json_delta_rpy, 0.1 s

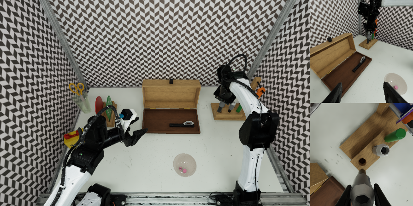R 472 -316 168, 26 -26 -93, -68 -73 1, 33. L 236 125 305, 56 -79 -26, -82 -58 -1, 64. Camera -119 57 879, 63 1 -77, 0 -100 -2

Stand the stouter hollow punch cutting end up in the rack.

{"right": {"position": {"x": 0.4, "y": -0.8, "z": -3.4}, "grip": 0.00}}
